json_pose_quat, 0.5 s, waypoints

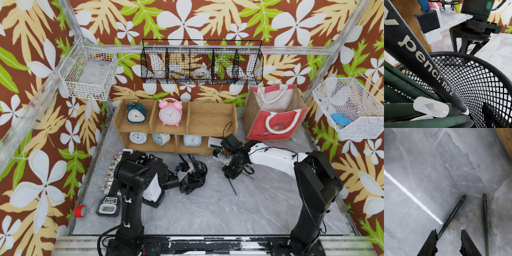R 300 -85 30, 12 13 -98, 74 -67 0, 30. L 282 66 47, 34 -92 -19, -94 -35 1, 83. Camera -124 97 872, 64 -1 -77, 0 -100 1
{"right": {"position": [0.300, -0.085, 0.030], "rotation": [0.034, -0.911, -0.402, -0.081], "gripper": 0.030}, "left": {"position": [0.282, 0.066, 0.047], "rotation": [0.367, 0.636, -0.437, 0.520], "gripper": 0.083}}

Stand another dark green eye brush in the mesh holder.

{"right": {"position": [0.297, -0.086, 0.001], "rotation": [0.036, -0.911, -0.403, -0.075]}, "left": {"gripper": 0.078}}
